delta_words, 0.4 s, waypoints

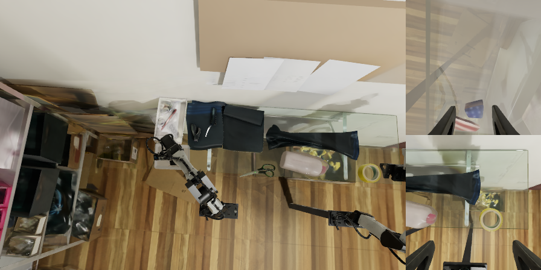R 842 1182 85, 1 88 47, 100 1 -5, 94. L -157 1467 155, -12 99 -1, -12 0 99, 43. Camera 1499, 0 98 19, 100 0 0

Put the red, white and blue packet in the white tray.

R right 0 L right 6 down 18 away 1 tipnear 1 cw 1 tipright 3 close 1
